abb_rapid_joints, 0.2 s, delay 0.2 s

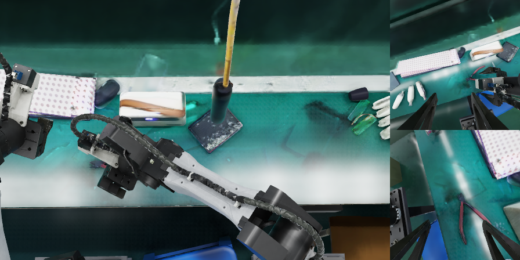R joints 55 112 80 -27 -17 -7, 236 172 90, 5 58 -81, 92 -34 -18, 92. L joints 13 75 90 -76 12 29, 288 281 287, 51 -9 -85, -30 -95 -7, 59. Camera 60 -12 1054, 26 0 -97, -1 -100 0
T_ROB_R: MoveAbsJ [55.3,111.7,80.2,-26.7,-17.0,-6.6], vmax, fine, tool0;
T_ROB_R: g_MoveTo 92.5;
T_ROB_L: MoveAbsJ [13.4,74.8,89.5,-75.8,12.3,28.8], vmax, fine, tool0;
T_ROB_L: g_MoveTo 59.2;

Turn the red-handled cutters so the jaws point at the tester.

T_ROB_R: MoveAbsJ [54.9,119.1,86.8,-22.2,-20.5,-20.5], vmax, fine, tool0;
T_ROB_R: g_MoveTo 93.2;
T_ROB_L: MoveAbsJ [13.3,75.9,93.1,-75.6,9.6,19.9], vmax, fine, tool0;
T_ROB_L: g_MoveTo 59.8;
